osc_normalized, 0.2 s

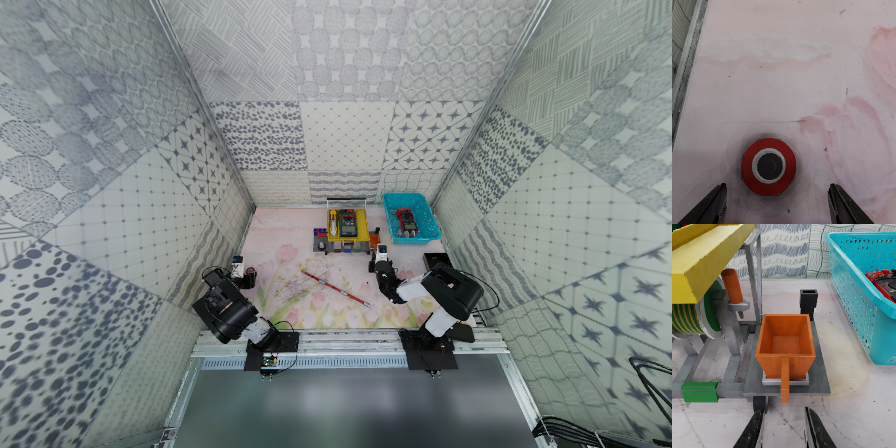R 349 -145 84, 95 1 -31, 1 -100 0, 25. L 276 474 40, 75 -3 -66, -2 -100 2, 66. Camera -113 57 887, 63 -1 -77, -1 -100 0

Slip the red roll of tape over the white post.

[0.000, 0.000, 0.000, 0.000, 0.000, 0.000, 0.43, 0.022, 0.002, -0.023, -0.002, 0.001, -0.004, -0.44]
